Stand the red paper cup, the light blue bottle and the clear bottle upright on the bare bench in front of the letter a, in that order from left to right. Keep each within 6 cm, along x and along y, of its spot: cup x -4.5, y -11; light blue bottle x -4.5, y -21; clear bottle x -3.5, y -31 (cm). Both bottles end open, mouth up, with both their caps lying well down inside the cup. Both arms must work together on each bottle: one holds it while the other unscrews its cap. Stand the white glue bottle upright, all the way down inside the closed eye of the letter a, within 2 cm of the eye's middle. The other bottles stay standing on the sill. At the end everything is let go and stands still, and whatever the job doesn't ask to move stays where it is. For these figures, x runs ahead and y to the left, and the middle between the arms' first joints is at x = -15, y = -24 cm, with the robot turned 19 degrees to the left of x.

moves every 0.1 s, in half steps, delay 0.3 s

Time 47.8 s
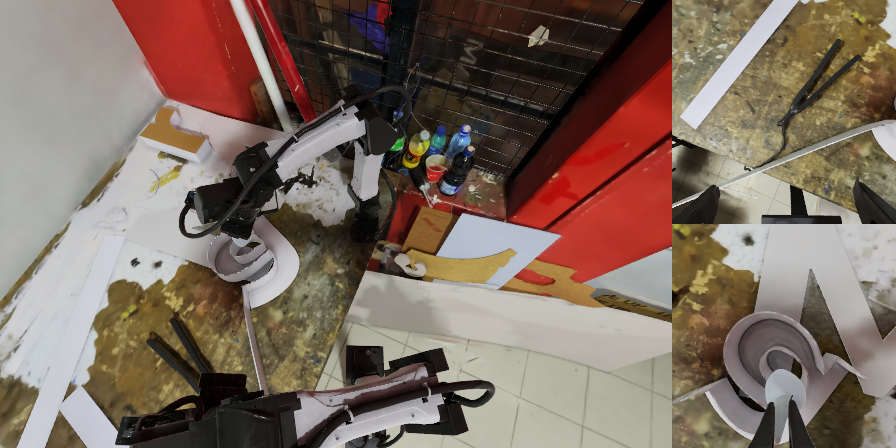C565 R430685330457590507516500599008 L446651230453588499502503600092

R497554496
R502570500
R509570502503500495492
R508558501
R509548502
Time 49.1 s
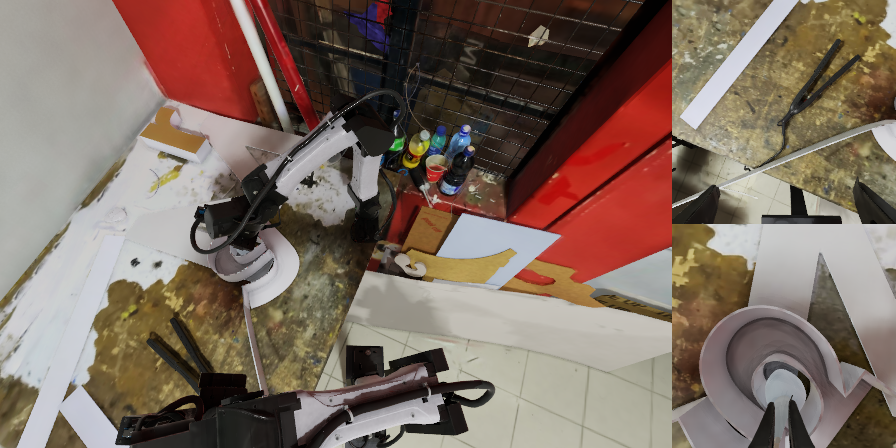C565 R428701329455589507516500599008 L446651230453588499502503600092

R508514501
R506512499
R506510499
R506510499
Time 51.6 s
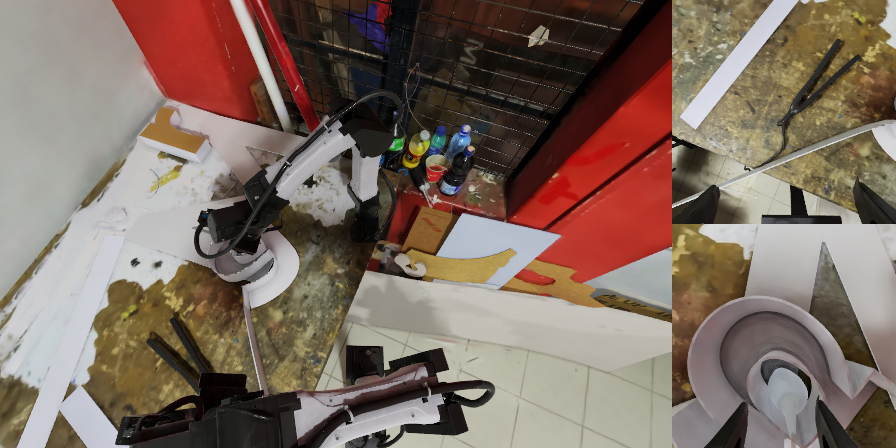C565 R430705330458590508515498599047 L446651230453588499502503600092

R498342543488504514500
R515370593490504510500 L499504508494508499500
R524390628491502508500 L499510518489518498500
R548406640493496505500 L501520536477536496500
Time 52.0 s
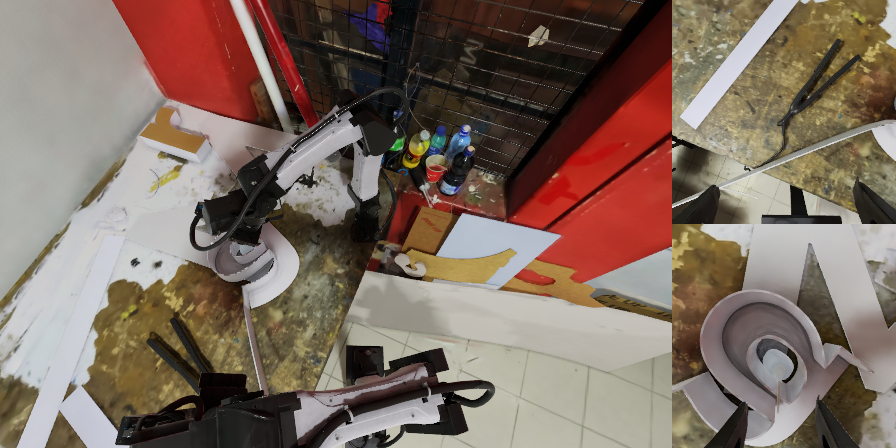C565 R434691332462592511515495599047 L446651230453588499502503600092

R565408632493492507500 L503524546467550496500
R587416616494490509500 L508526553459564497500
R601422605494488511500 L510524555453570499500
R597442594494506509478 L512524555449576499500
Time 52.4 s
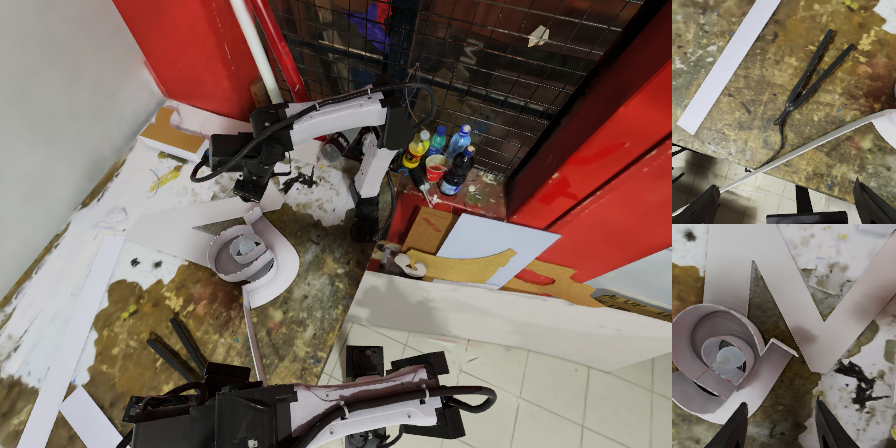C565 R440677356463592513525496597047 L446654235456590500514507599092

R587462585493522505478 L514524552447576502500
R570484579492548501490 L515524546448574504500
R562494580490566500500 L516520544448572506500
R566498579490582500500 L518520541448572506500
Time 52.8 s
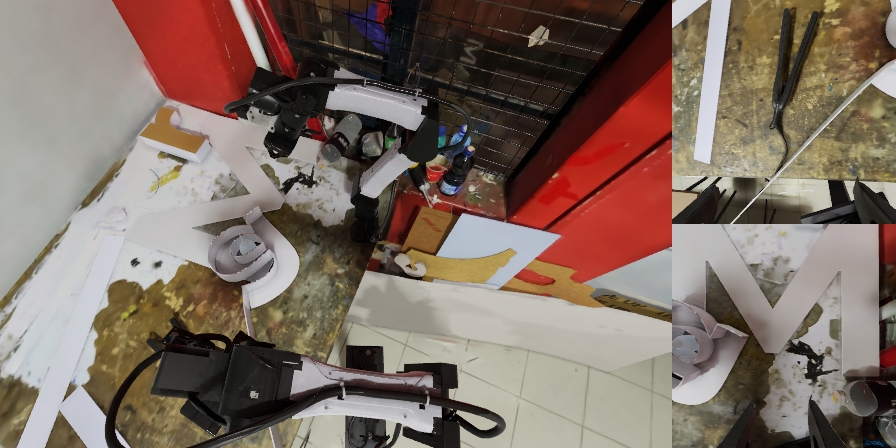C565 R457667378462591516535498594031 L448660248458591498551526582092

R574500582492592499500 L520520543449574508500
R582502578494598501500 L522518543447576508500
R587502575496602501500 L524516542447576510500
R596504566498604498500 L523514538449572511500
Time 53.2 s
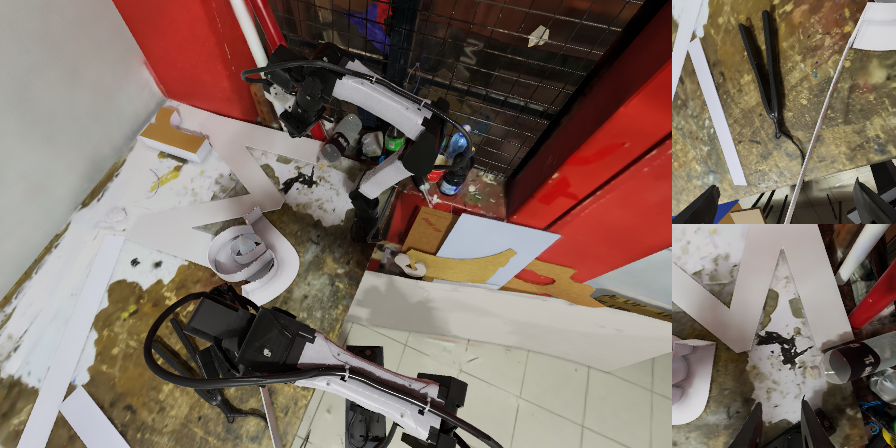C565 R469668394472593525566500575026 L451666258456590493578541546092

R602506558498604498500 L523514534450570513500
R607504549500606500500 L525512534450570515500
R612504542502606500500 L527510536450572517500
R615504529504604497500 L527510536448574518500
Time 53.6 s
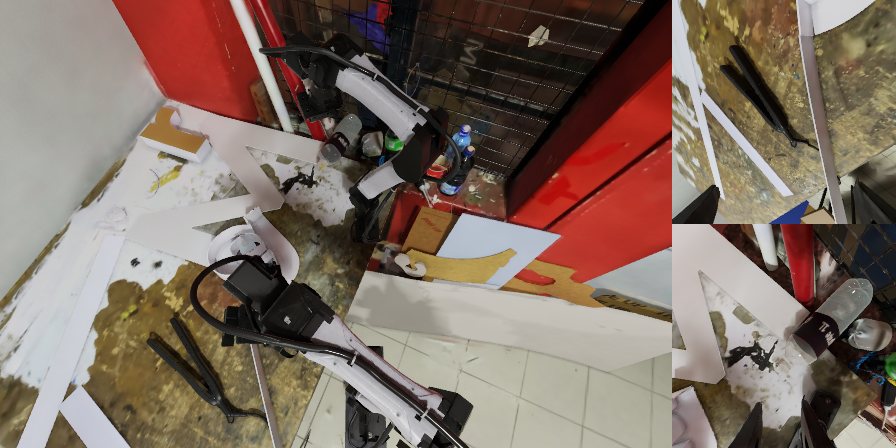C565 R484669407489594534595499531026 L457671268451587491587549498092

R618502521506604497500 L529508535447574520500
R618500509507604497500 L528508531449572522500
R618500500509604494500 L528506529451568523500
R618500488509604494500 L531504527452568527500
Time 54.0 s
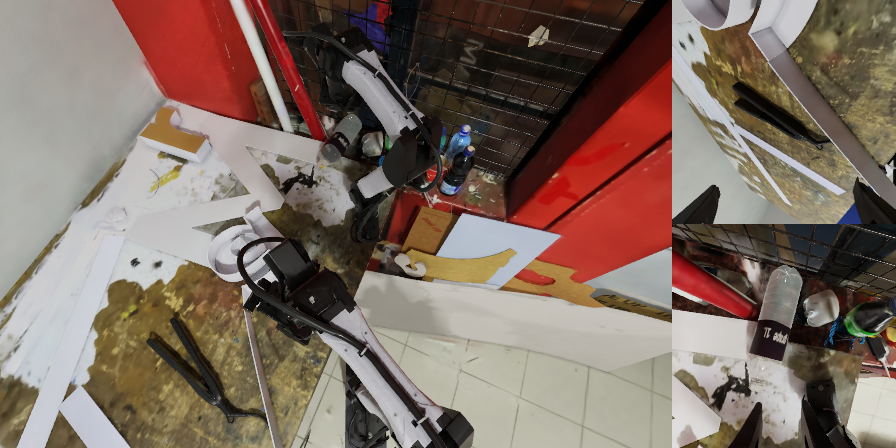C565 R504670414510593534597498476026 L464675276443581492574548452092

R616498480511604492500 L534504530451570530500
R606508470510604500500 L536506532451568530500
R597520464509602506500 L539508533453564531500
R583536456510598519500 L546518538459554530500
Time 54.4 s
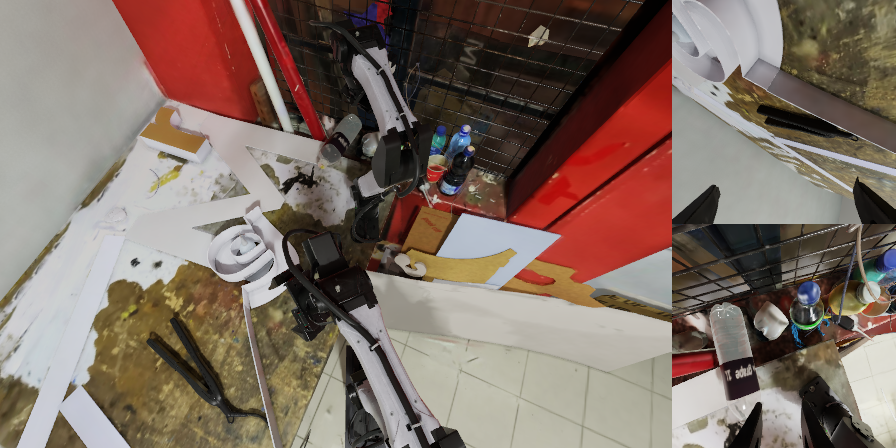C565 R525670414530592527570498429026 L471679282433574499543537418092

R568546453511594528500 L552528541467544529500
R552550452519592535500 L564538547473536531500
R538552452521588539500 L576546547480532532500
R530550454525588538500 L585544541490532536500
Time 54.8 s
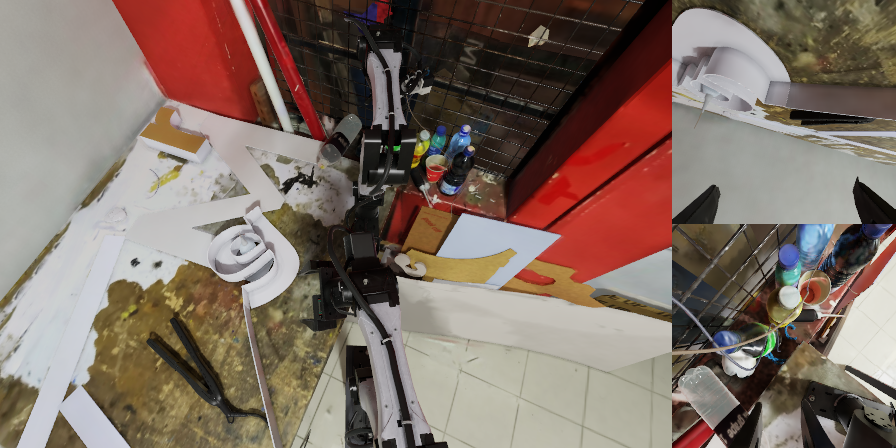C565 R543674406538592509521501402026 L481683289426566508505518402092

R526550456529586537500 L590540536499534539500
R521546458533586537500 L587528529509536539500
R519544460535586534500 L584522525515538536500
R518544476534572528500 L563512519518530529500
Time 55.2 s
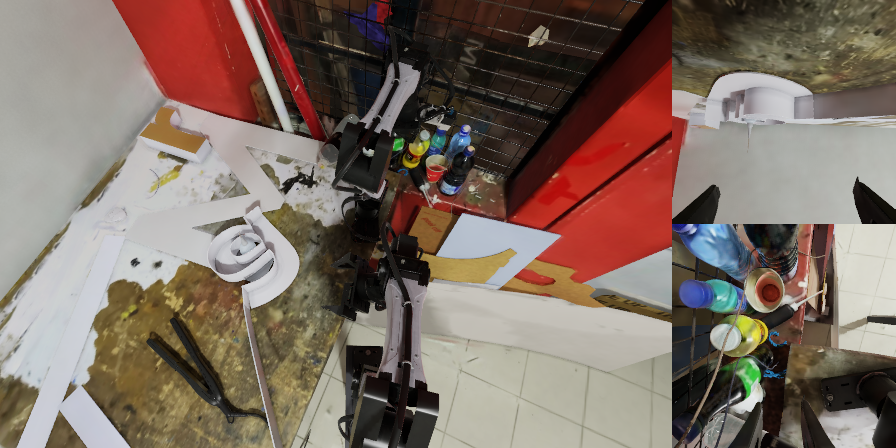C565 R553684396526597501468510406026 L496693296420557518478500402092

R521546490531560523500 L547504514517524523500
R522552510523536516500 L522496508515512515500
R525558524516520511500 L509492506512506508500
R515548526510508510500 L501492504509502504500
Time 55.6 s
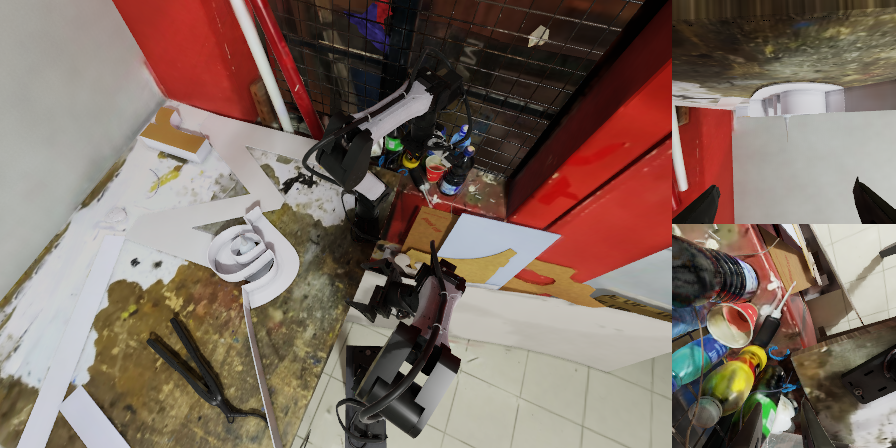C565 R558694387514599507428515432026 L510699300417543537457495410092

R507536517506506509500 L500492502507502505500
R502516510505504505500 L500494502505502505500
R499506506505504505500 L500494502505502505500
R496500503505502505500 L500496502503504506500
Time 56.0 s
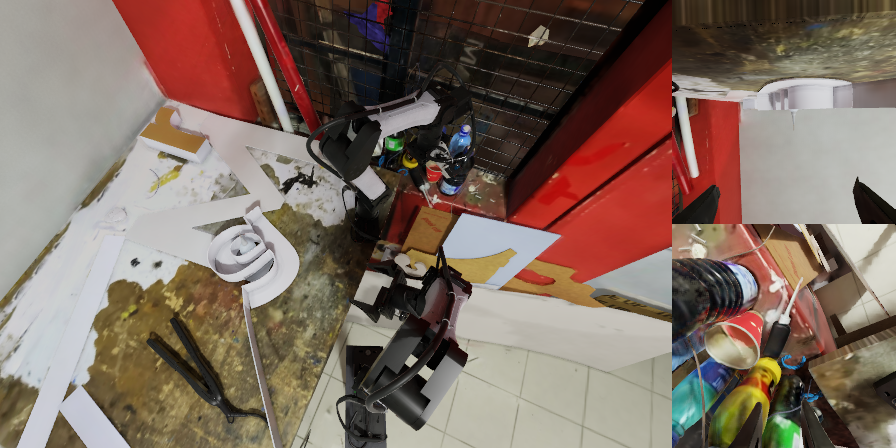C565 R563703390512599511420516442026 L512699300417539541455497411092

R497498505505502503500 L500496502503504504500
R497498505505502503500 L500496502503504504500
R497498505505502503500 L501494504
R497498505505502503500 L501494504
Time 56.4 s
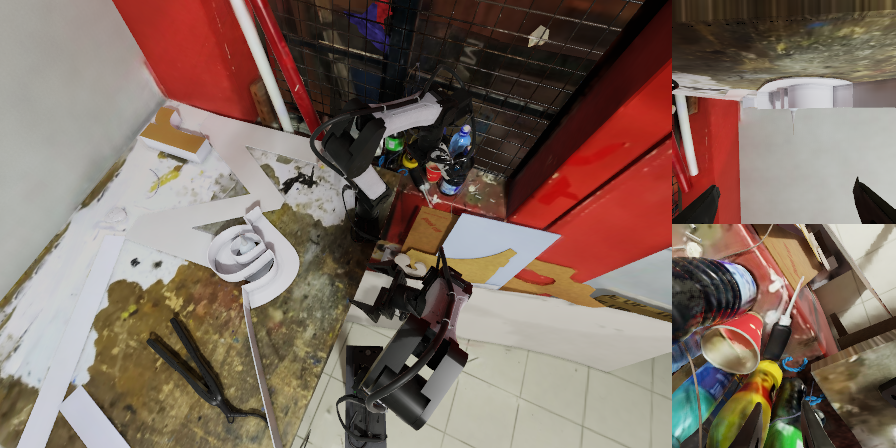C565 R563705390511599511420515442026 L511698300417538541455498411092

R497498505507502503500 L501494504
R497498505507502503500 L501494504
R497498505505500503500 L501494504
R496498503 L501494504
R496498503 L500494502
R496496503 L500496502
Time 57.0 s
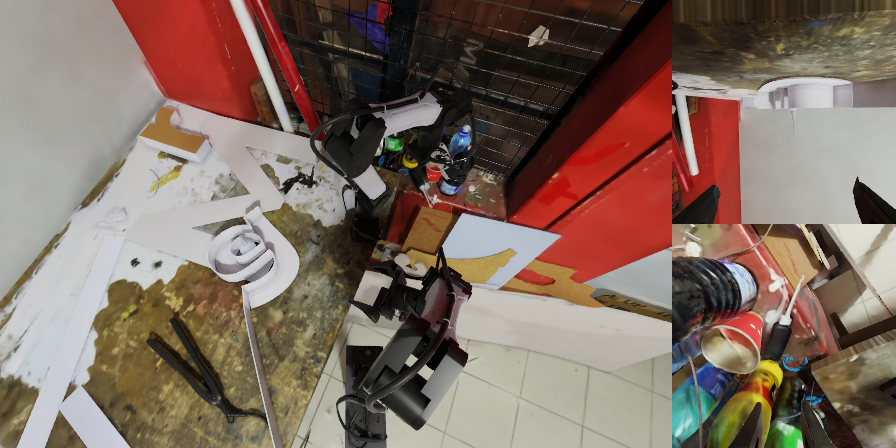C565 R563705390511599511420515443026 L511699300417538541455498411092

R496498503
R496496503
R496498503
R496498503
